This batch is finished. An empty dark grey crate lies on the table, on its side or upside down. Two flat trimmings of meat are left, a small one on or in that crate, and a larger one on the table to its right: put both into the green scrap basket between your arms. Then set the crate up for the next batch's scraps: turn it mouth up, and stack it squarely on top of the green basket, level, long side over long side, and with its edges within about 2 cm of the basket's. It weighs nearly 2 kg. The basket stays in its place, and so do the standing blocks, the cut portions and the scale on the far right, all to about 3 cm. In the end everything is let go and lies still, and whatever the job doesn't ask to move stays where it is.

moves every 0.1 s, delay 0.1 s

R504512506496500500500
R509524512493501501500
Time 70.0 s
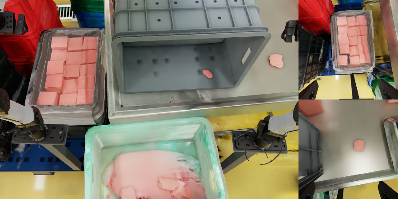C563 R630665396503586551600499495094 L387667405501588547600501497095

R513536518489501501500
R516542521488501501500
R517540521488500501500
R513527515492500500500
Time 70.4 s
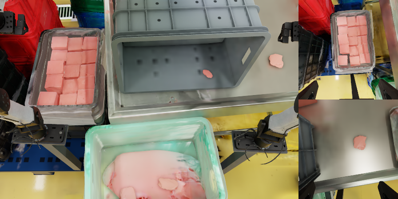C563 R633676401502592540600501494094 L387667405501588547600501497095

R513527515493500500500
R513530515492500500500
R515538517489500500500
R513533514491500500500
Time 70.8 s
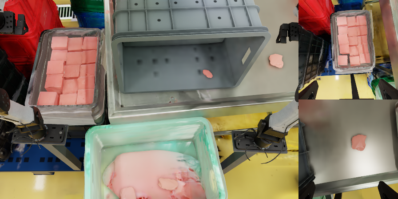C563 R636685406501595532600501493094 L387667405501588547600501497095

R513533513491500500500
R514532512491500500500
R515538515489500500500
R513531512491500500500
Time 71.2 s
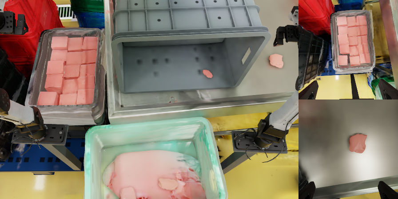C563 R640696410500598521600502493094 L387667405501588547600501497095

R513528513492500500500
R514524514494500499500
R515527515493500499500
R513528512492500500500
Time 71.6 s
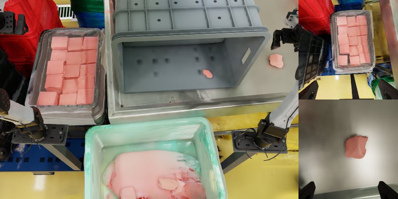C563 R643707415499599512600502492094 L387667405501588547600501497095

R509518507494500500500
R508512505496500500500
R507510504496500500500
R507511505496499500500
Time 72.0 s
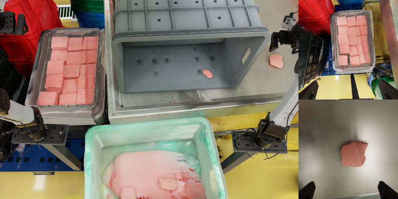C563 R646713418498600507600502491094 L387667405501588547600501497095

R506513503495499500500
R505512501495499500500
R505509501496500500500
R506508502496500500500
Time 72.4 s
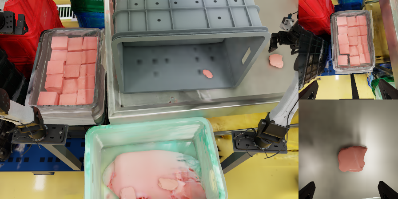C563 R647717419498600504600502491094 L387667405501588547600501497095

R505509501496500500500
R505509500496500500500
R503506498496500500500
R503503498497500500500
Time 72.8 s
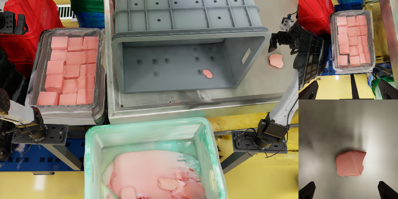C563 R648719421499600502600502491094 L387667405501588547600501497095

R502502498
R502502497
R502502497
R502502497
R501502497
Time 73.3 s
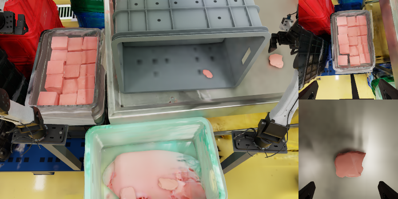C563 R648720421499600502600501491094 L387667405501588547600501497095

R500501497
R499501496
R499500497
hold
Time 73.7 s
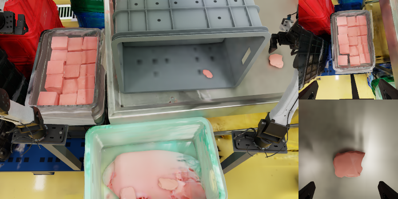C563 R649720421499600501600501491094 L387667405501588547600501497095

hold
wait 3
R501511500500503500500
R502520500500506500500
R503526500500508500500
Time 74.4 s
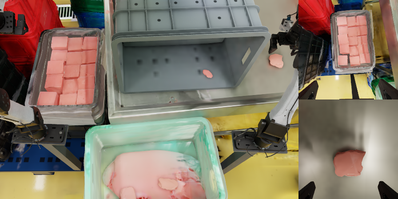C563 R649721420499600500600501490094 L387667405501588547600501497095

R502525500500508500500
R502522502501507500500
R502518503502505500500
R501517503502504500500
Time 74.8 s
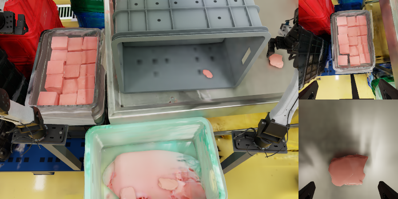C563 R649727419498600499599502486094 L387667405501588547600501497095

R501514502501503500500
R500513502
R500513501
R499515500
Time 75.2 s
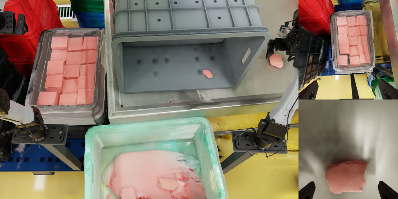C563 R650729420499600500599501485094 L387667405501588547600501497095

R499516499
R499513500
R499509500
R499506501500503500494
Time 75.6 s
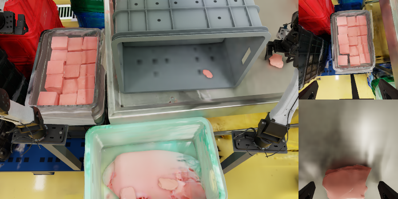C563 R650732420499600500599501485094 L387667405501588547600501497095

R499506500500503500494
R499506499500502500488
R499505499500502500488
R499504499500502500488
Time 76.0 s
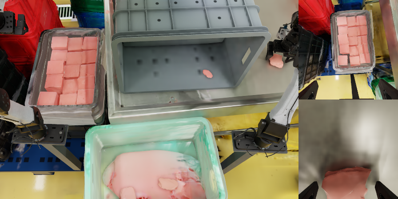C563 R650733420499600500599501484083 L387667405501588547600501497095

R499503500500501500488
R499503499500501501488
R498503498499500501488
R498502498499500501488
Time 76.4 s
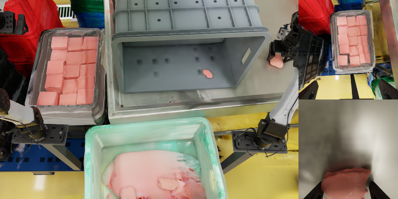C563 R650733420499600501598501483066 L387667405501588547600501497095

R499503498499500501488
R499503498499500501488
R499502499499500500488
R499502498499500500494
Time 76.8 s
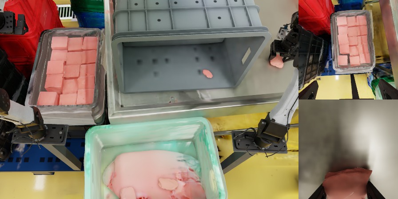C563 R650733420499600501598501482058 L387667405501588547600501497095

R499502499499500500494
R500502498499500500494
R499502498499500500504
R499502499
R499502499
R500502499
R500502498
R500502499
R500502499
R499502499
R499502499
R499502499
R500502499
R500502499
R499494499
R499486499
R499477499
R500467499
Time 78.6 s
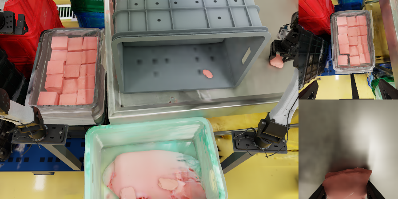C563 R650733420499600500598501482058 L387667405501588547600501497095

R495461491503498500500
R489460480507496499500
R488465478507496499500
R489458478510495498500
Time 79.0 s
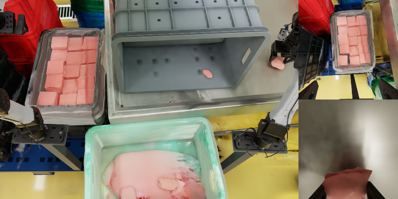C563 R648729414497600496598502482058 L387667405501588547600501497095

R490457483514494498500
R487459475513493498500
R489464483512494498500
R490464485513494498500
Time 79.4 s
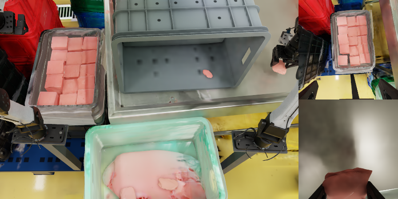C563 R643722404499600501599502485058 L387667405501588547600501497095

R488465481513494498500
R485464473513493498500
R489466481512494498500
R488467480512494498500
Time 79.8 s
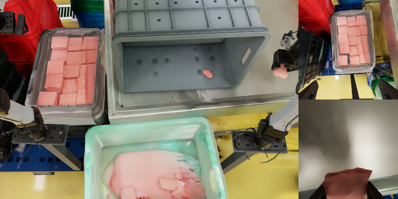C563 R640715395500600508599501488058 L387667405501588547600501497095

R486471476511494499500
R483470468512494498500
R487470478511494498500
R486471477511494498500
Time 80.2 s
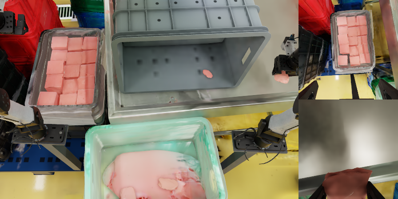C563 R636710386502599515600500491058 L387667405501588547600501497095

R483475475511493498500
R478476466511493498500
R482476474510494498500
R480478475510492499500
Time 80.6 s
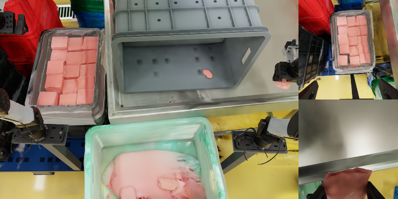C563 R632705377503597523600498493058 L387667405501588547600501497095

R477482474509491499500
R472482467510490499500
R477482475510491499500
R475485475510490500500
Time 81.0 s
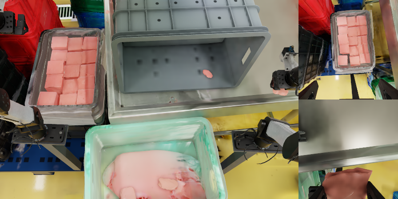C563 R625701368504595530600496500058 L387667405501588547600501497095

R472489474509488501500
R466491471509486502500
R463492472509483504500
R462493474508481506500
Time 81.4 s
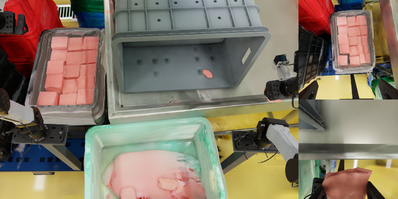C563 R616700359498593537599496515058 L387667405501588547600501497095

R463497482505481506500
R464499489503481506500
R463500495503483506500
R462500501503485506500
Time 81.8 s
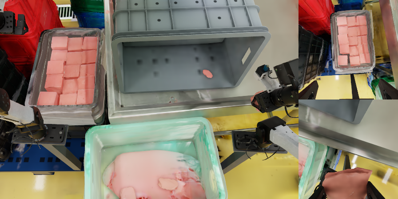C563 R602702352483593533590501544058 L387667405501588547600501497095

R469497506504491506500
R467499508505493505500
R463501507505492505500
R459503505505488505500
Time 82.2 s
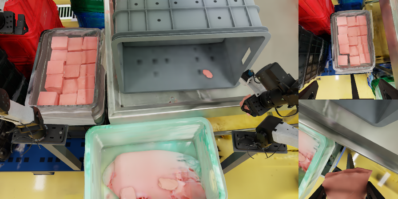C563 R593706350478594525581503558058 L387667405501588547600501497095

R457505504505490506500
R456506503505490506500
R453507499505488506500
R462501502505492507500
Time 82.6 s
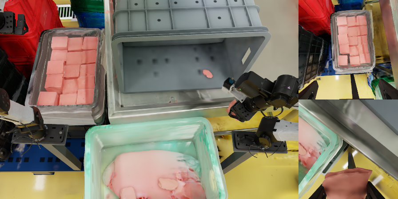C563 R582713347479596519571502570058 L387667405501588547600501497095

R463503500505493508500
R462505497505492508500
R457510492505489507500
R463504496505492507500
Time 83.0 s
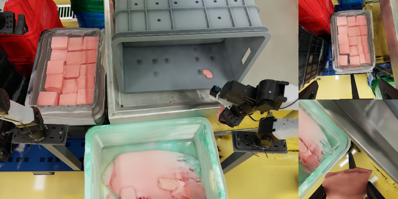C563 R574719344480597515563501578058 L387667405501588547600501497095

R463506496505492507500
R462507493505491508500
R458511488504489507500
R464506492503492507500
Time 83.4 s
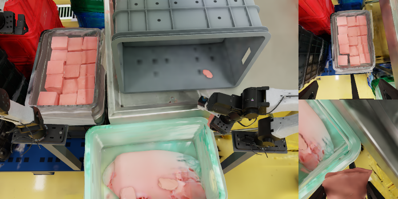C563 R567727340482597513554498584058 L387667405501588547600501497095

R463507492503492508500
R462509489504491509500
R459516484503489507500
R465509489503492507500
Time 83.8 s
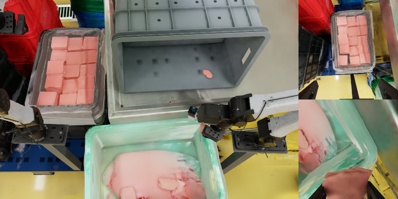C563 R561735335484598512545496589058 L387667405501588547600501497095

R462509490503492509500
R460510488502491509500
R457517484502489508500
R463510488502491508500
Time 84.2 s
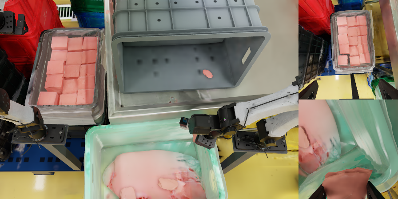C563 R555744330485598511537495593058 L387667405501588547600501497095

R460509488501490509500
R454514484499489511500
R448523479498487511500
R455516481497489510500
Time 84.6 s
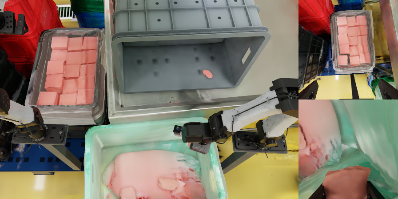C563 R551752328488598513529491595058 L387667405501588547600501497095

R453511483497489511500
R449511483497488512500
R449519481498486510500
R458513484498488509500
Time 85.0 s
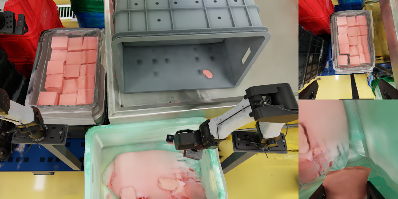C563 R545762324487599510521493597058 L387667405501588547600501497095

R459514485498488509500
R458517486497488509500
R456525484497487508500
R462517486497489508500
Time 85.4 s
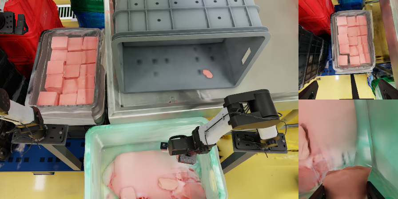C563 R540772321487599508513494599058 L387667405501588547600501497095

R462517487496488509500
R462517488496488509500
R462521489496488508500
R466519490496488507500
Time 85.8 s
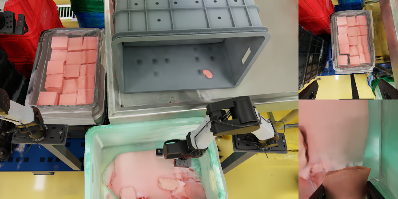C563 R536782319486599504504496600058 L387667405501588547600501497095

R469507492497491508500
R470504493497492508500
R471503494497493508500
R472505495497493507500
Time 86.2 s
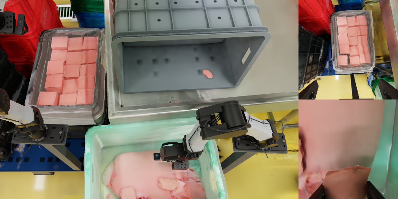C563 R534789318486599502498498600058 L387667405501588547600501497095

R475504496497494506500
R475502496498494506500
R475500496498494507500
R475500496498494507500
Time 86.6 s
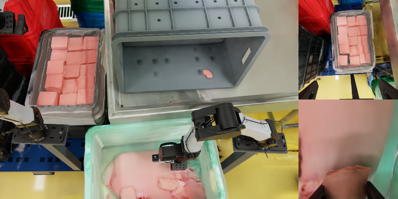C563 R533793318485599500494499600058 L387667405501588547600501497095

R476501496497495506500
R476499496498496506500
R477496496498496506500
R478494496498496506500
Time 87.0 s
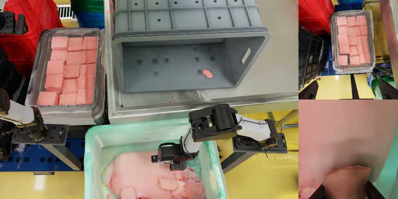C563 R532795318485599499492500600058 L387667405501588547600501497095

R479493496498497506524
R479493496498497506524
R480493496498497506516
R482494497499498505500
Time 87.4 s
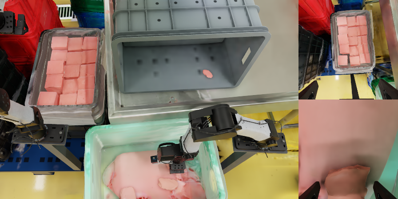C563 R530795317484599498491501600080 L387667405501588547600501497095

R488495498499498503500
R494496499
R498497500
R500498500
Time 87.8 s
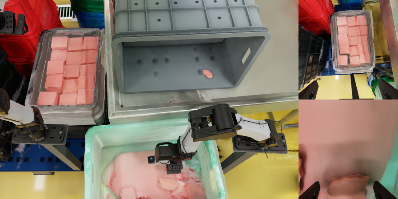C563 R527794316481598497489501599081 L387667405501588547600501497095

R500498500
R500498500
R500498500
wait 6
R503486503501504500500
R506473505502507501500
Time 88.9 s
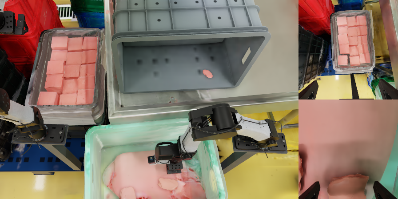C563 R527794316481598496489501599081 L387667405501588547600501497095

R510454510504512501500
R511443513505516502500
R515438516506519502495
R520439518507521501495
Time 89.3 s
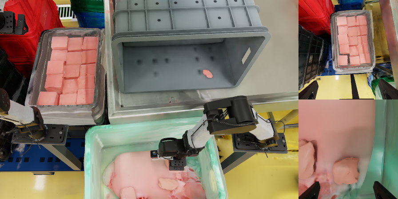C563 R529778318477597499498500600080 L387667405501588547600501497095

R525441520507523499494
R527443521507523499500
R529443522507523498495
R530444524508524498500
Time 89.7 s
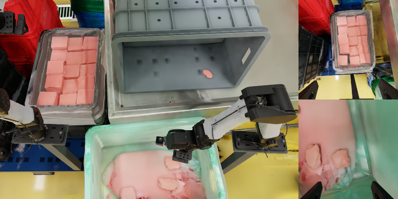C563 R532755323471595508517497598073 L387667405501588547600501497095

R532445527508524498495
R532445530508525498500
R529445535508525500495
R527444540508526501500
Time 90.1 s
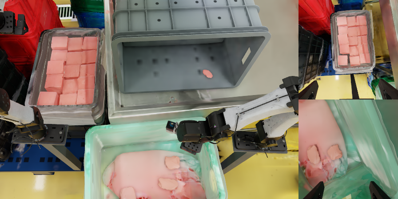C563 R540736329471594517537494593068 L387667405501588547600501497095

R528452549508527502500
R528459556507527502500
R524473557507524502500
R518483553506520502500
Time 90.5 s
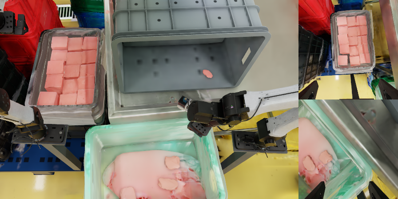C563 R547721343472592529560493580066 L387667405501588547600501497095

R513489548505516502500
R506493533504510502500
R504494533505508502500
R503495536505508503500
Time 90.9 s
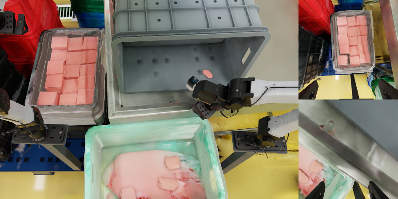C563 R553718357477591535574493567066 L387667405501588547600501497095

R505496545505510504500
R502497534504507504500
R501497533504506504500
R501498535504506504500
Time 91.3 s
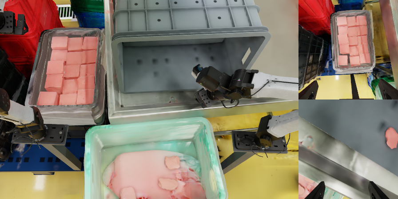C563 R557717368479589540581493558066 L387667405501588547600501497095

R505497544504510504500
R501499533504507503500
R500499533503506503500
R500496534504506504500
